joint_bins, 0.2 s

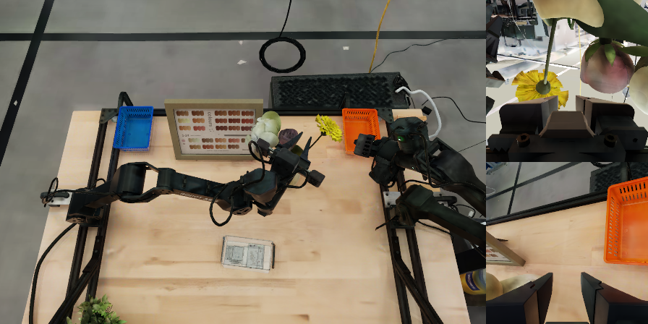R joints -48 30 31 -42 1 -134, 165 -319 182, 57 48 -67, 10 -84 -53, 26. L joints 0 137 103 47 -58 14, 128 -146 277, 84 -54 11, 54 84 3, 18. Camera -275 -10 1047, 40 2 -91, 1 -100 -1

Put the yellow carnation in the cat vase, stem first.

128 128 128 128 128 128 83 124 123 119 132 124 130 63
